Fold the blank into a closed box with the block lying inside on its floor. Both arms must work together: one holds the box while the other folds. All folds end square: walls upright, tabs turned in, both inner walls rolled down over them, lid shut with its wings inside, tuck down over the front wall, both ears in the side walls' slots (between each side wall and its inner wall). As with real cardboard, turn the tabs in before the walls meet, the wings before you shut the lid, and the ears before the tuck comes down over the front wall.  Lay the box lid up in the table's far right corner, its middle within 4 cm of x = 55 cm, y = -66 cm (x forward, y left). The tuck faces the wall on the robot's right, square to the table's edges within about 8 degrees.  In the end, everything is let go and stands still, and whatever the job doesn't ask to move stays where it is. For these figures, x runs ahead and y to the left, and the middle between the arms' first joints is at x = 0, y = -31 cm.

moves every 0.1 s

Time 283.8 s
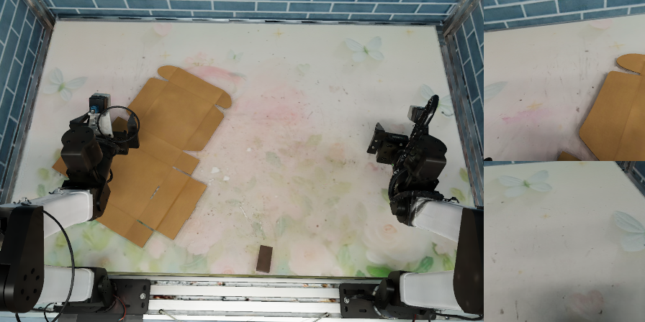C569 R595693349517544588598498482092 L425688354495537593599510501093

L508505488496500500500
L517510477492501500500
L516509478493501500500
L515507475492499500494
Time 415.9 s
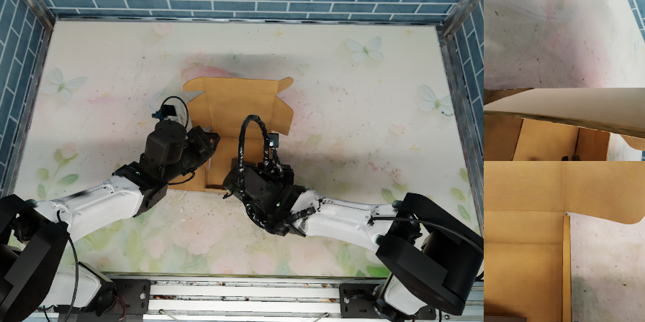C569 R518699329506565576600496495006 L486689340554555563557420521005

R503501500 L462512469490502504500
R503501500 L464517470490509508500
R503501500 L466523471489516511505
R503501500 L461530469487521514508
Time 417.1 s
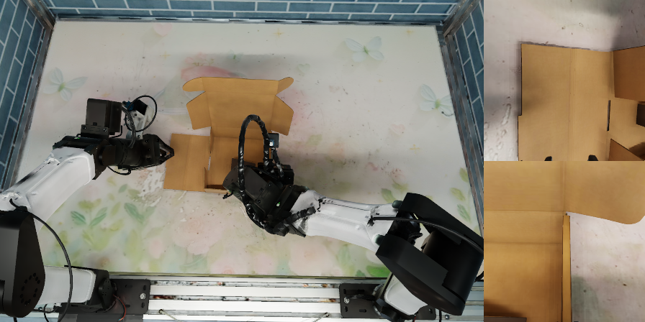C569 R518699329506565576600496495006 L459697332554579528583444497022

R501501499 L490516482489514505500
R502501500 L490514486490510504500
R502501500 L492513487491506502500
R502501500 L494513485492503501500
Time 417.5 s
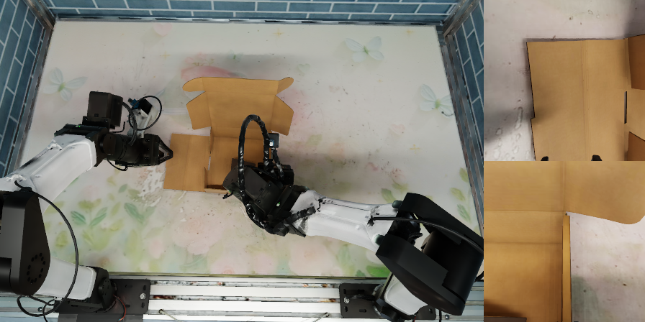C569 R518699329506565576600496495006 L458700332553582521585448490026

R501501499 L495513488492501500500
L495514490492500499500
L495513492493499499500
L495511494494498499500
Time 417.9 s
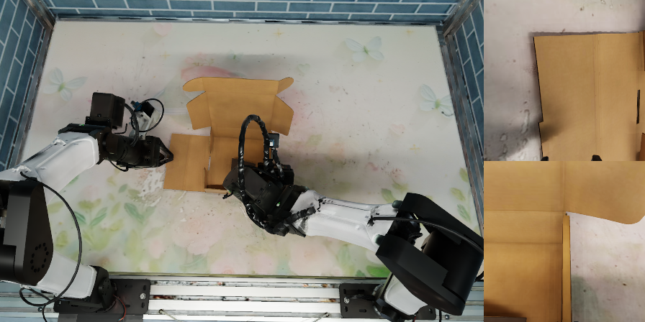C569 R518699329506565576600497495006 L457703332553583518585448489026

L496507493494498499500
L496505492494498499500
L496504491494498499500
L496504491494498499500
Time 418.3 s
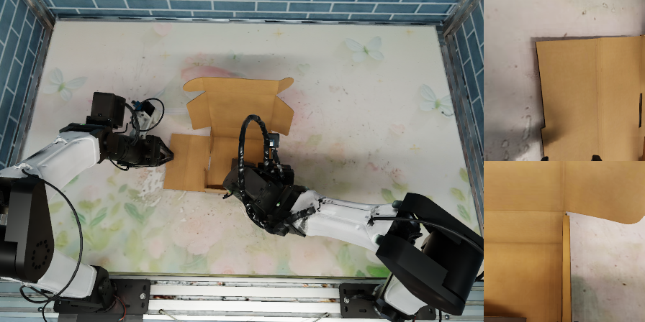C569 R518699329506565576600497495006 L457704333553583518585448489026

L496504490494498499500
L497504490494499499500
L498504491495499499500
L500503492496500499500
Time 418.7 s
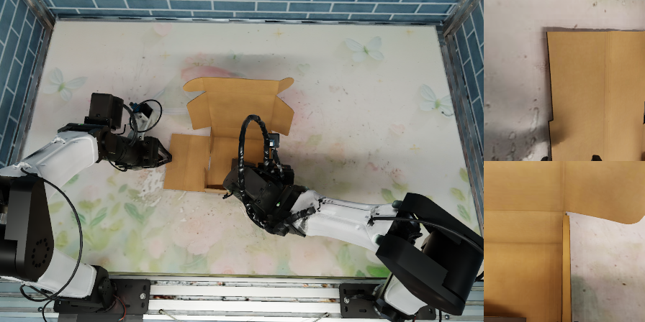C569 R518699329506565576600496495006 L456704332553583516585448492026

L500502495
L501501497
L500501498
hold
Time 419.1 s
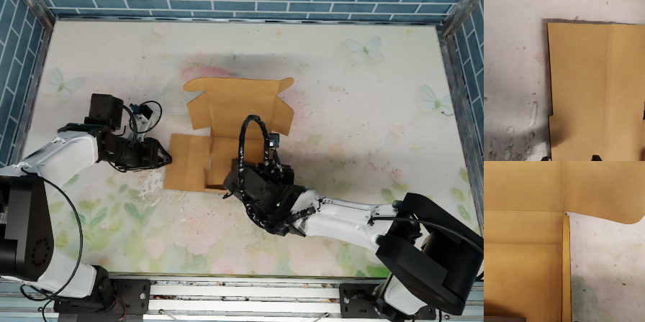C569 R518699329506565576600496495006 L456705330553583515585447493026

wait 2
L498503497498500504500
L497506494496501508500
L497508492492502515508
L497508493490503520508
L499504495490504522509
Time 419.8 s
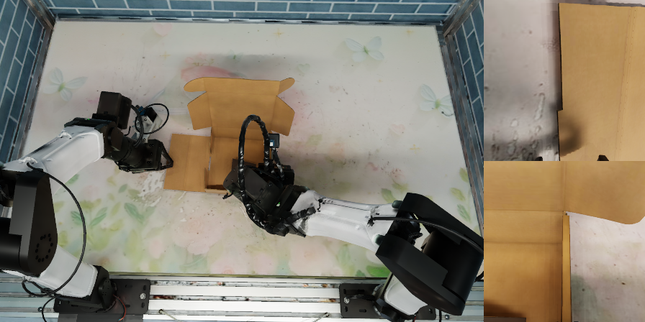C569 R518699329506565576600496495006 L456706329546588508589454494033

L498503495489502523506
L498504497490500520505
L500504499492499517500
L500506501495498512500
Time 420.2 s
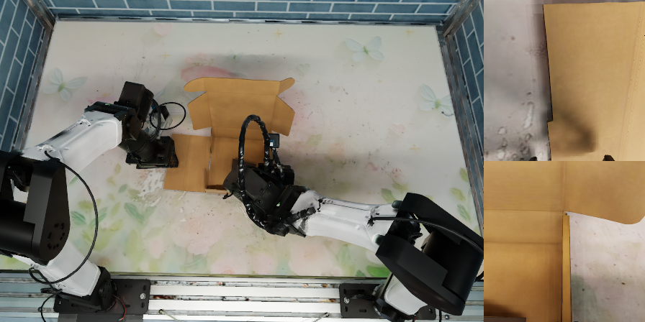C569 R518699329506565576600496495006 L458707329530596499595470493039

L501507503497498508500
L500505503498498506500
L501505502499498505500
L505504502500499504500
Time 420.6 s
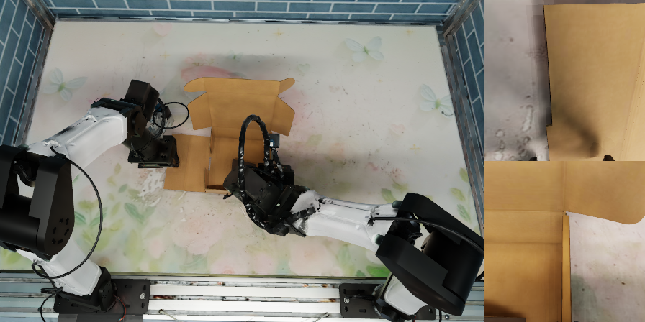C569 R518699329506565576600496495006 L458708329527596497596473494039

L509504502501499504500
L514504502501499503500
L516503502
L514500501
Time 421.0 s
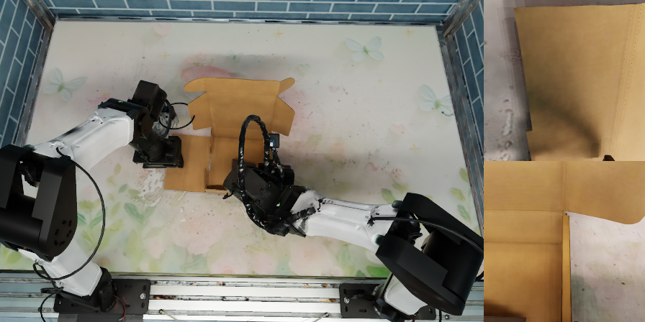C569 R518699329506565576600496495006 L461708329525597497597475494039

L511498500
L509493499
L509489499
R498499501 L510485501501499498500
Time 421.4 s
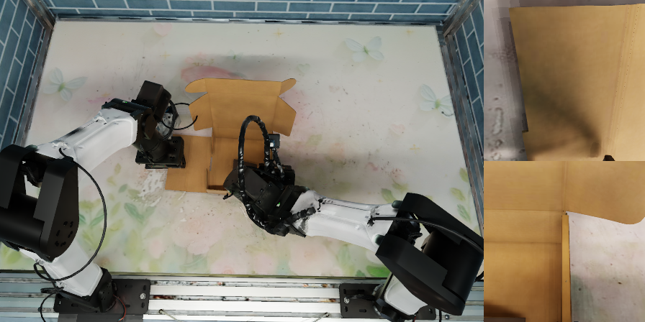C569 R519699329507565576600495495006 L462708329524597497597476495039

R498500501 L510481503503499495500
R497500501 L511480504505498491500
R497500500 L512478506507497487500
R497499501 L514478508510496481495
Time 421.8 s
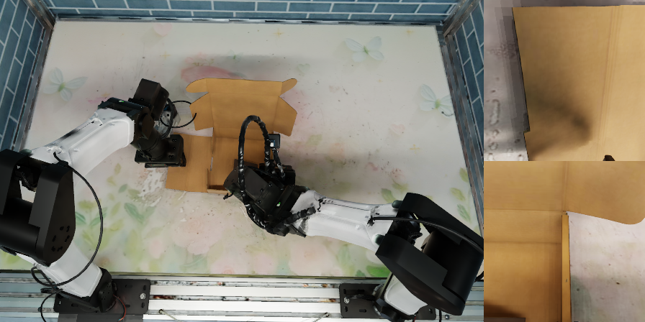C569 R519699329508565576600494495006 L462705329528596499596472495039

R497499501 L514481511511495477495
R497499501 L513483512513494473493
R496499500 L513482513515494472500
R496499501 L513481515518493472495
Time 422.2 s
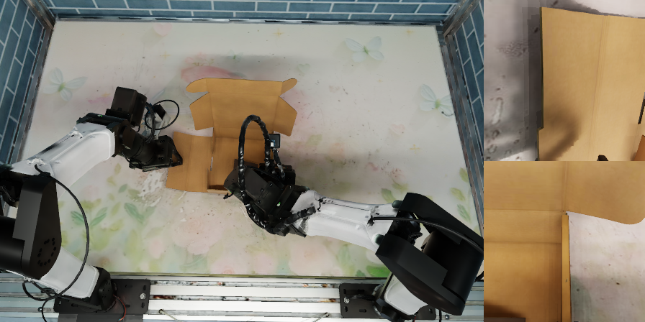C569 R519699329508565576600494495006 L462704329544589507590456500032

R497499501 L512479517520492474500
R497499501 L512479519523490478495
R498499500 L511479521525487481500
L510478520526484484492
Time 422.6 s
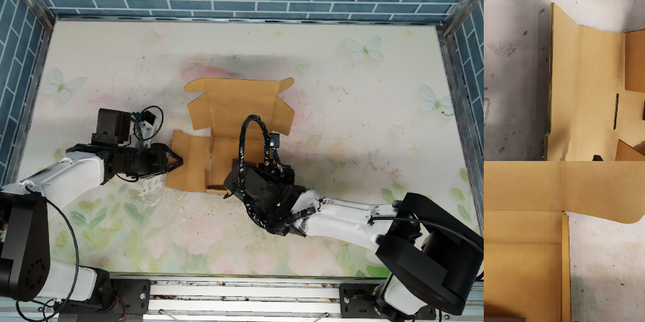C569 R518699329506565576600496495006 L463704329561575527577437501026

L508477520527482485494
L509474522526482487491
L510471525526482489494
L508475522522486492481
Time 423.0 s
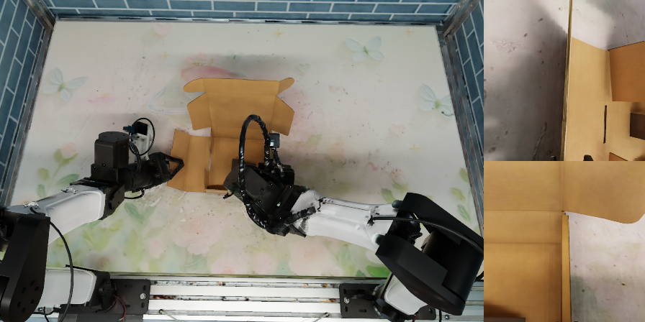C569 R518699329506565576600496495006 L465704329562563547571429503011

L503479516518490494484
L500483511514493496495
R498500499 L500484510511493496500
R498500499 L500486510510494496500
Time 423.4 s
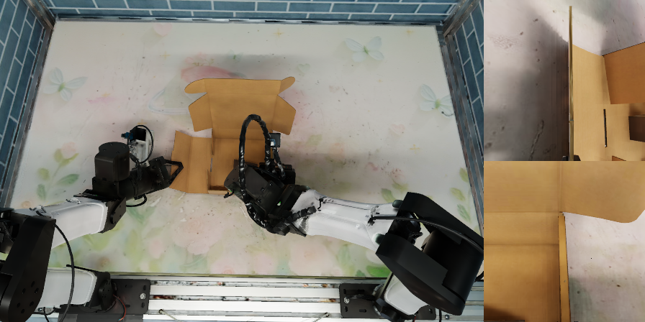C569 R519699329508565576600495494007 L465704328562558552569427499002

R498500499 L499487509509494497500
L500489507508495497498
L499491506508495498498
L499492506507496499498
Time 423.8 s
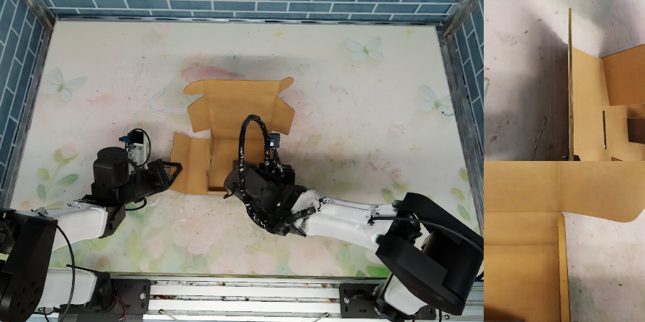C569 R519699329507565576600495495007 L465705327562556555568426499002

L500492507507496499498
L501492507506497499498
L501491507506497499498
L501491507506497499498
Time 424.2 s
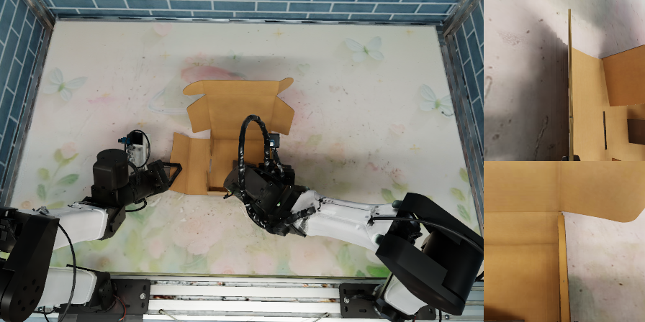C569 R518699329507565576600495495007 L465705327562555556567426499002

L501491507505497500498
L501491507505497500498
L501491507505498499498
L501491507505498499498
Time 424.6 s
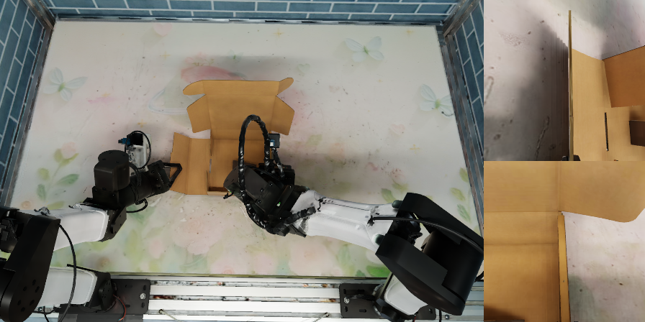C569 R518699329507565576600495495007 L464705327560555558568427499002

L501491507504499499498
L501492506504499499498
L501492505503499499498
L501493505503500499498
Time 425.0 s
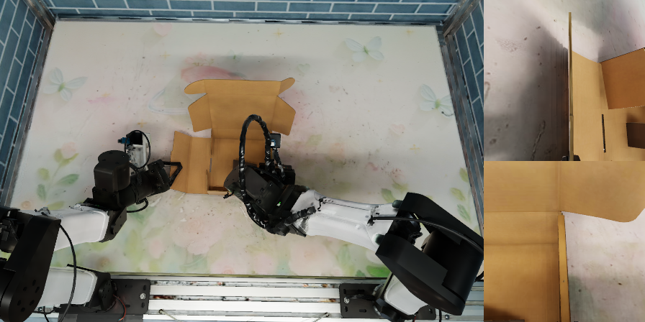C569 R519699329507565576600496494007 L465704328560554559567426499002

L501494503
L500495503
L500496502
L500498502
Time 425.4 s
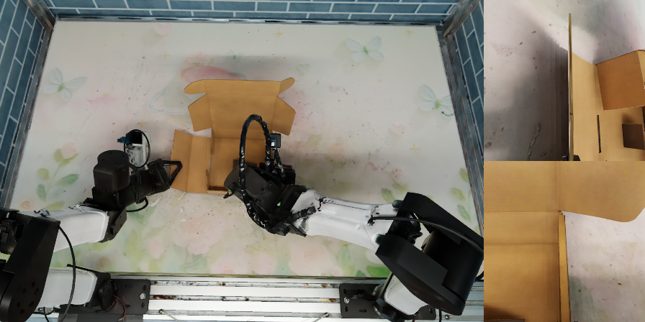C569 R519699329507565576600496494007 L465703328560553560567426498002

L500499502
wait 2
R498500500 L499501500500500505498
R496500500 L498503499500499510498
R495500500 L497503496500499518498
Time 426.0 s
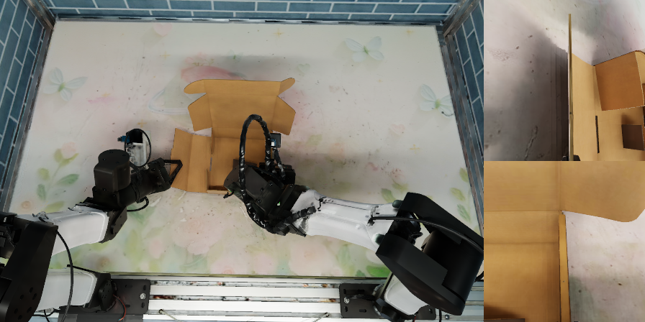C569 R519699329507565576600496494007 L465702329558554561570428497002

R494500500 L496504494500498524498
R495501500 L496503492498498528498
R495502499 L495504491497498530498
R496502499 L496504491495498532498
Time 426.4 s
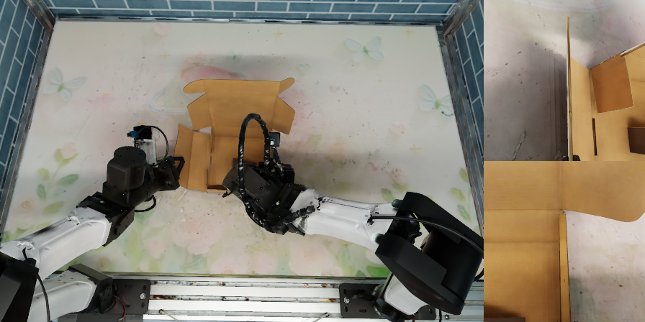C569 R518699329508565576600496494007 L467697329545562565584446494002

R496501499 L495505490494498533498
R496501499 L495505490494497534498
R496501499 L495504490494497535498
R496501499 L495505490494497536498
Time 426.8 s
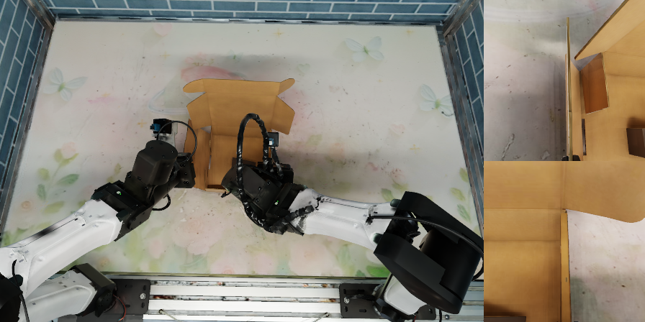C569 R517699329507565576600496494006 L473692329528569566595468493002

R498501499 L493508491493496537498
R501502499 L490511491493495535498
R504502499 L489511491494495532498
R506502499 L488515492494495524519
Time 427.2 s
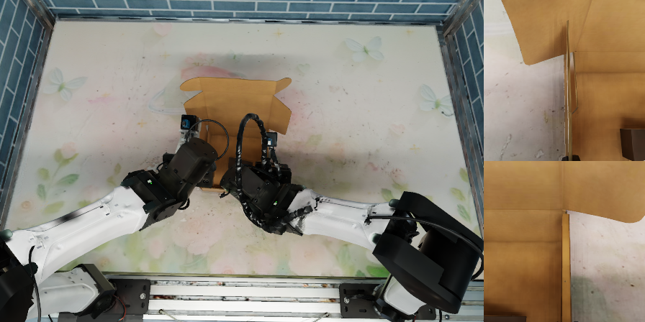C569 R516699329505565576600498494006 L478690329511574566599492492004

R508502499 L488518494495496517519
R509502499 L486520494494496511528
R512501500500501497500 L485523491493497508515
R512501500500501497500 L489521491493498501518
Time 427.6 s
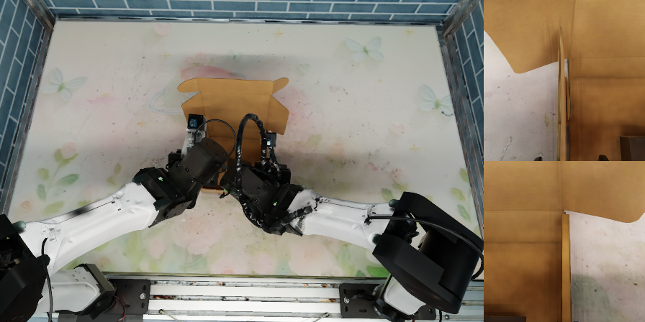C569 R515699329504566575600499495006 L479690330507574567600496494035

R512501500500501497500 L493520491494499495510
R513501500500501497500 L494521491493499489518
R513501500501501497500 L494520491492500484513
R513501500501501497500 L495517492493500480515
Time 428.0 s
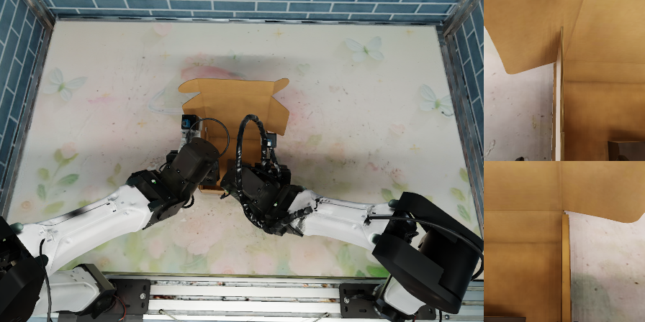C569 R516699329504566575600499496006 L480691331517572567598481495057

R512500501501501497500 L496516491493501478508
R510500500500501496500 L501516492493502478511
R508500501500502497500 L507515494493502477508
R507500501500502497500 L503516493493502483509
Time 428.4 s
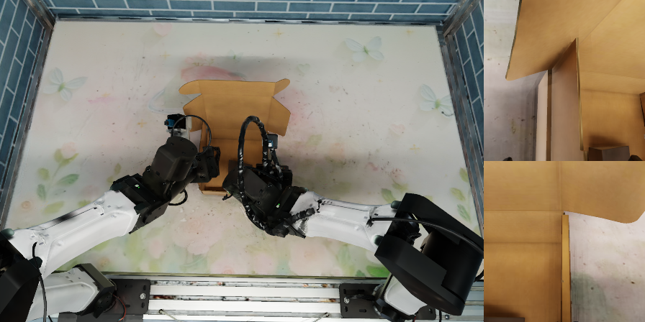C569 R516699329504565576600498497006 L481691332535566566590457496070

R507499501500502498500 L497519490493502488505
R506500501 L491523487493502494500
R504500501 L488524485493502497500
R502500500 L487523486493502498500
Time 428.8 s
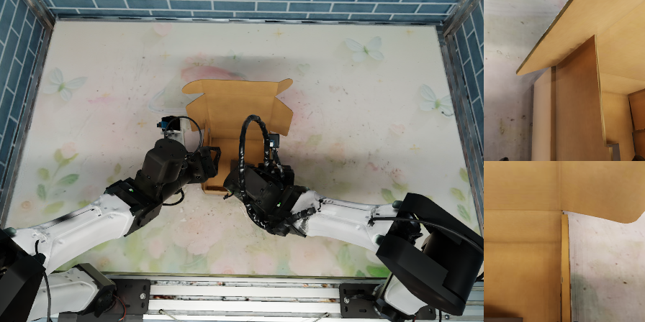C569 R518699329506566575600496496006 L481693332543563565585447495073

L486522486494501499500
L486522486494501499500
L489521486493501500500
L491519488493501501500
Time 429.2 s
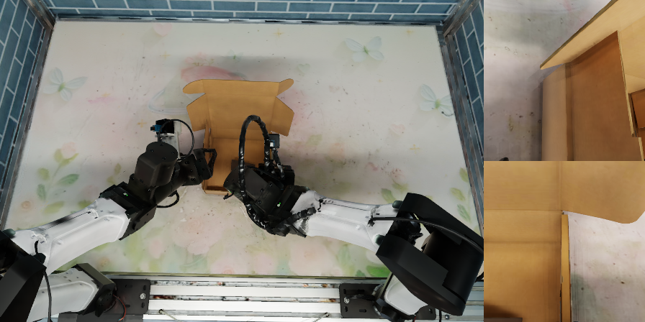C569 R518699329506565575600496495006 L479694331545561566583444495073

L492518489493501502500
L492519488493501503500
L491520488493500504500
L491520488493500504500
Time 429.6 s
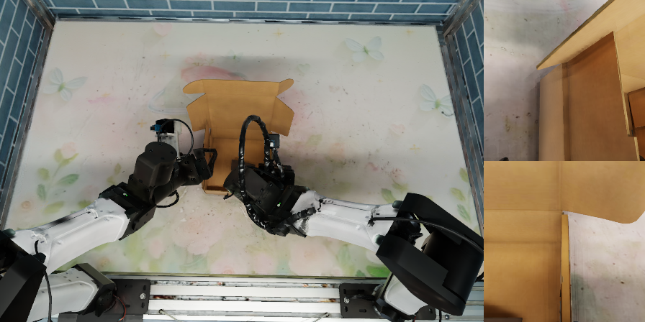C569 R518699329506565575600496495006 L479694331546560565582443494073

L491519489493500504500
L493515491494500504500
L493514492495500504500
L494513493496500504500
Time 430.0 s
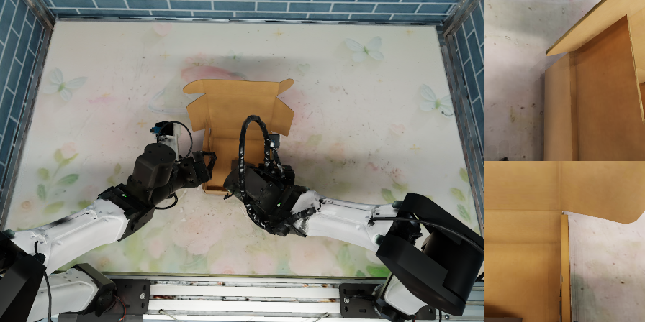C569 R518699329506565575600496495006 L479695329547562563582443495074

L494511495496500504500
L495510496497499503500
L495509497497499503500
L496508497498499503500
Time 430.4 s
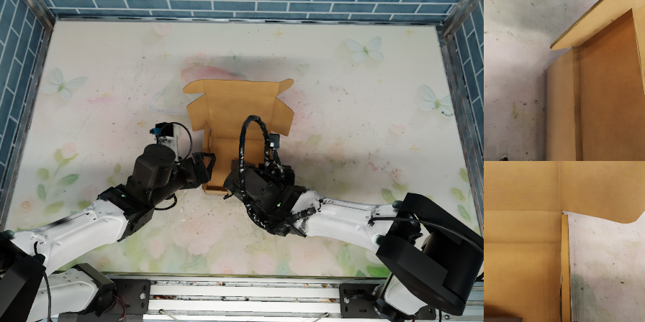C569 R518699329506565575600496495006 L478696329547563562582443496074

L496508497498499503500
L496508497498499503500
L496507498498499503500
L496506498498499503500
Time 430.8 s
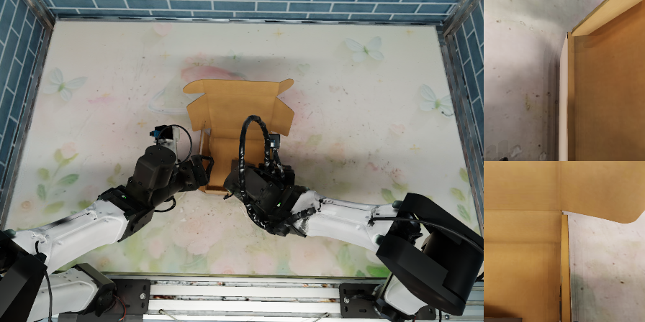C569 R518699329506565575600496495006 L476700327543568560585447499074

L501498502
L508485508505501496500
L510481510507502494500
R500500500 L500500500500500500500
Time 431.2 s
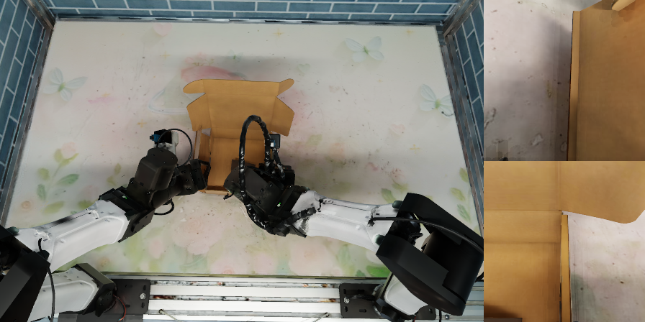C569 R518699329506565575600496495006 L475702326540571559587450501074

L500500500
hold
hold
hold
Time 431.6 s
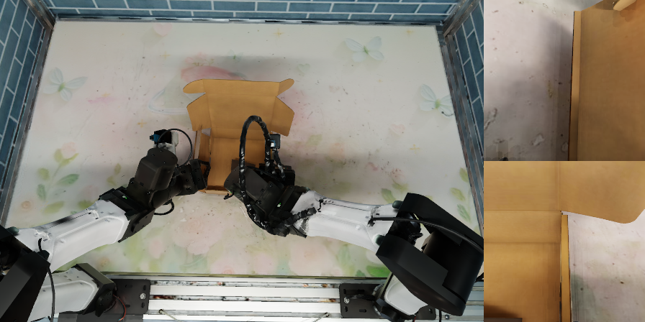C569 R518699329506565576600497495006 L474703326540571558587450501074

hold
R499500500 L505493503502501497500
R498500500 L509487506503502494500
R497500500 L513482508505503492500
R496500500 L516476511506503490500
R496500500 L520476511506502491500
R495500501 L523478510505502492500
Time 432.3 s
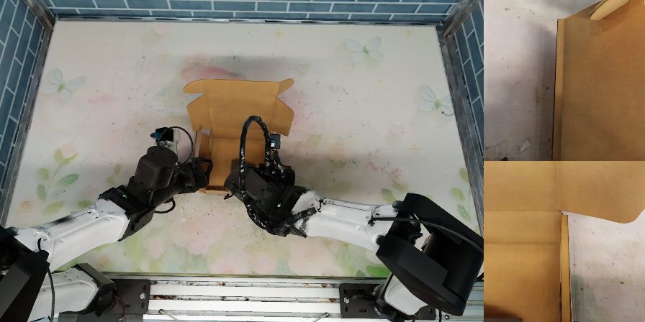C569 R518699329506565576600497495006 L476700327543568559585448499074

R496500501 L525479506504501493500
R496500501 L526481502503501494500
R496500501 L525482501502500495500
R496500501 L523484501501499496500
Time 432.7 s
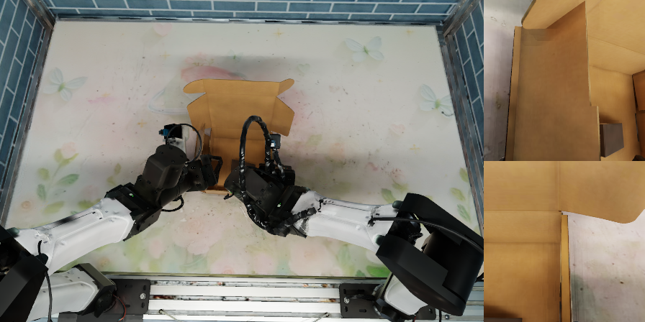C569 R518699329506565576600496495006 L483696327546566560584445496074

R496500501 L523485501501498497500
R496500501 L524487501500499497500
R496500501 L519489501500499497500
R497500501 L513492501500499496500
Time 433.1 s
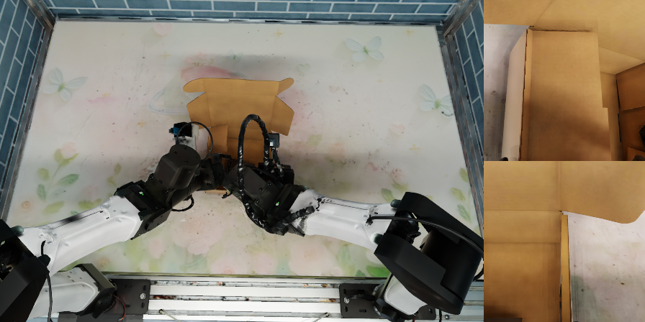C569 R518699329507565575600496494006 L488694327545565561584445496074

R499500500 L504490501501498497500
R500500500 L498486501501499497500
R501500500 L494485499501499497494
R502500500 L492484497501500497494
